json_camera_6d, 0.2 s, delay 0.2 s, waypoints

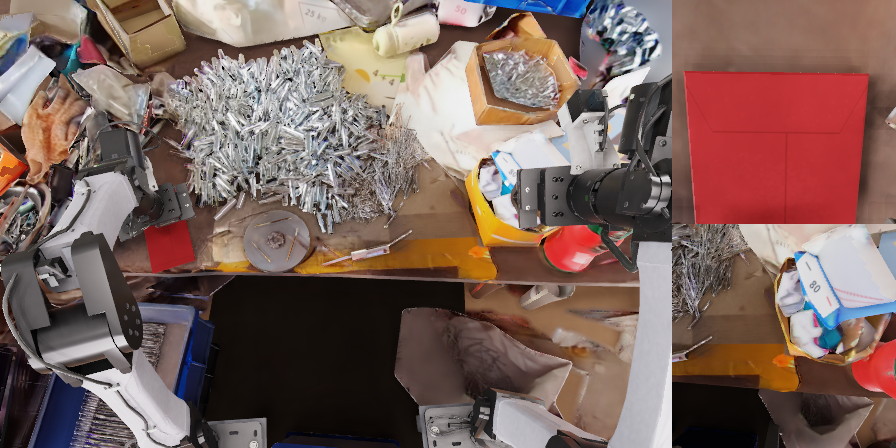R 279 -40 586, -1 -10 100, 100 -5 0, 92. L -336 -12 887, -8 19 98, 94 -32 14, 91. Camera 841, 0 -39 -92
{"right": {"position": [0.279, -0.040, 0.586], "rotation": [-0.052, -0.994, -0.098, 0.999, -0.053, 0.002], "gripper": 0.092}, "left": {"position": [-0.336, -0.012, 0.887], "rotation": [-0.343, -0.927, 0.152, 0.936, -0.324, 0.136], "gripper": 0.091}}

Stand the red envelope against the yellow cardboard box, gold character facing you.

{"right": {"position": [0.279, -0.040, 0.586], "rotation": [-0.052, -0.994, -0.098, 0.999, -0.053, 0.002], "gripper": 0.092}, "left": {"position": [-0.343, -0.018, 0.888], "rotation": [-0.326, -0.937, 0.128, 0.942, -0.310, 0.130], "gripper": 0.092}}
